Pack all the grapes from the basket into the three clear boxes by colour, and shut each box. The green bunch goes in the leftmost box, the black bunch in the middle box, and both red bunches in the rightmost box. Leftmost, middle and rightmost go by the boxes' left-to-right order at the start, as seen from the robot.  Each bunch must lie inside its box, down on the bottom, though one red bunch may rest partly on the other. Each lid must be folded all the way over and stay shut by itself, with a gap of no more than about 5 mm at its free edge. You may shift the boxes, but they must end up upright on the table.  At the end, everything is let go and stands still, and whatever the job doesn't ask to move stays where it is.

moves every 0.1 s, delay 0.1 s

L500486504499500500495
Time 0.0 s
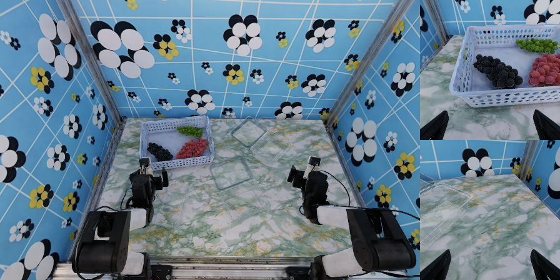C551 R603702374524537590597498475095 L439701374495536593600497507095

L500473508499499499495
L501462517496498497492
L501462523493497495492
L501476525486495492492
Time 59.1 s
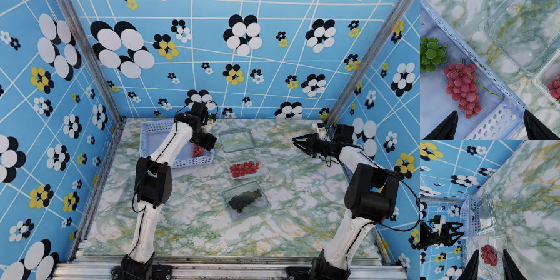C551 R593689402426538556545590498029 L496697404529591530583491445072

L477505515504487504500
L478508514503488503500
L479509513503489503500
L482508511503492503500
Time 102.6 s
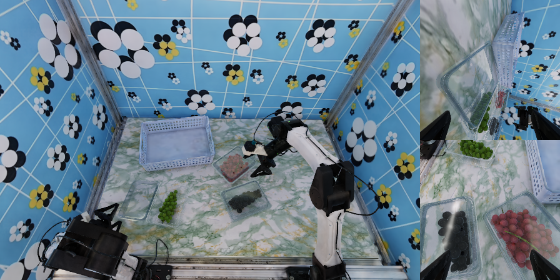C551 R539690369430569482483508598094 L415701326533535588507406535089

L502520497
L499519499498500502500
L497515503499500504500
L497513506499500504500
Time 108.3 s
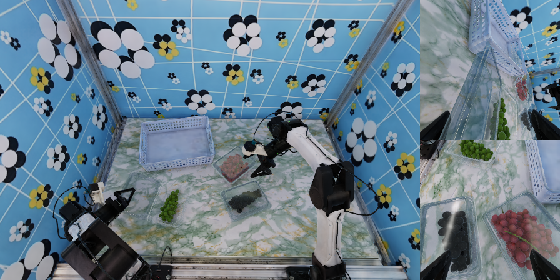C551 R539690369430569482483508598094 L422696344547535581555416505089

L505483499498501500500
L506482499498502500500
L508482499498503500500
L510482498499504500500
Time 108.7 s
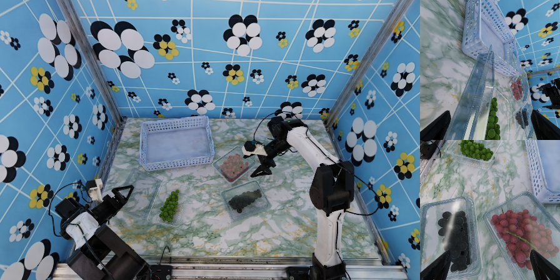C551 R539690369430569482483508598094 L423691344547535581554416505089

L512483497499504500500
L514483496499505500500
L515482496499506500500
L515484496500507501500
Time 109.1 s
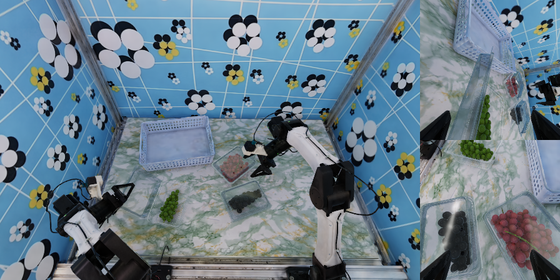C551 R539690369430569482483508598094 L426684343551536578554416503089

L515486495500507501500
L517487494499507501500
L518487494499508501500
L518487494499508502500
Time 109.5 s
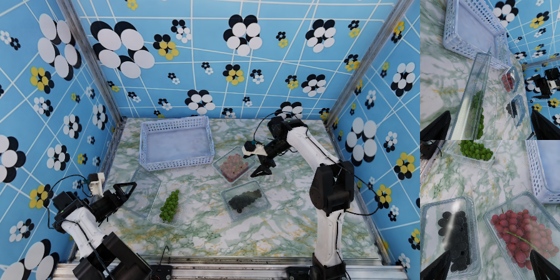C551 R539690369430569482483508598094 L430680341555537575555417500089

L517489494498508503500
L517491494497507503500
L517492494496507503500
L516495495495506504500
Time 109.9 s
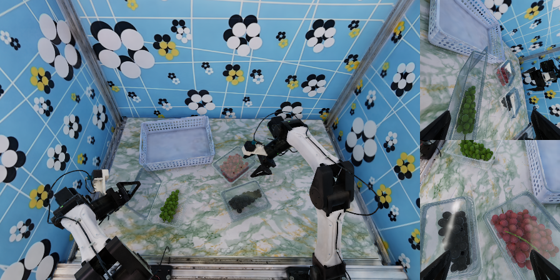C551 R539690369430569482483508598094 L434676340560537571556417497089

L515496496495505504500
L514497499496504506500
L512497501497502507500
L512498502496502507500
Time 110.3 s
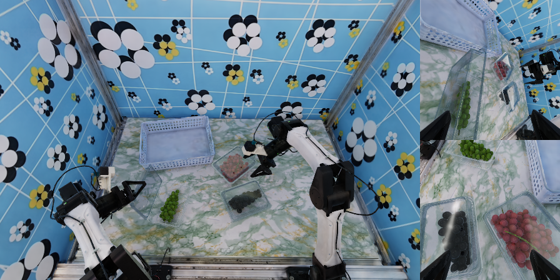C551 R539690369430569482483508598094 L440673339563540566558419494089

L511499502495501506500
L512501503494500504500
L513502503493499503500
L520503503492501501500
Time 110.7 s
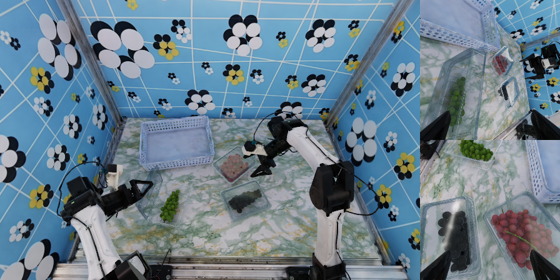C551 R539690369430569482483508598094 L447672338564545562561421495089

L525505503490502499500
L528510505491503497500
L528515507492503496500
L525522509495500497500
